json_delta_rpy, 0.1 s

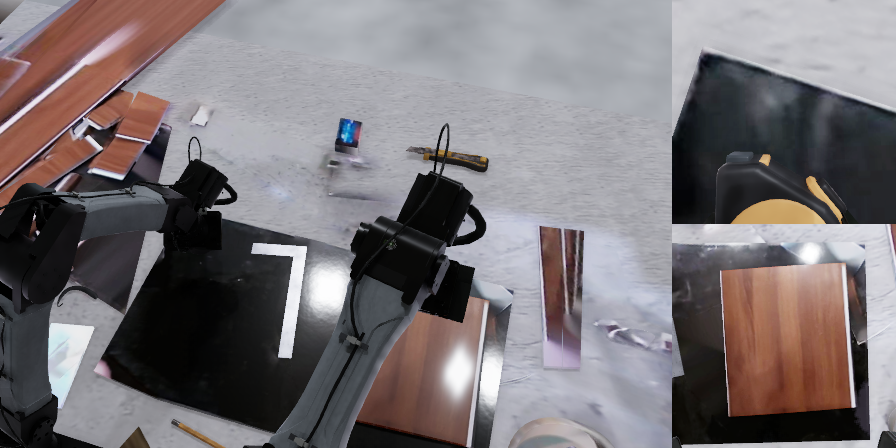R 274 -272 313, 46 0 -89, 0 -100 0, 92. L 449 158 30, 43 17 -89, 32 -95 -2, 51. Camera -194 -309 1035, 59 18 -79, 29 -96 0

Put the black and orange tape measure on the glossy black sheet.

{"right": {"position": {"x": 0.8, "y": 6.2, "z": -7.6}, "rotation": {"roll": 0.1, "pitch": -0.9, "yaw": 0.4}, "grip": 0.57}, "left": {"position": {"x": -0.4, "y": 0.7, "z": -1.1}, "rotation": {"roll": 0.0, "pitch": 0.4, "yaw": -0.4}, "grip": 0.89}}
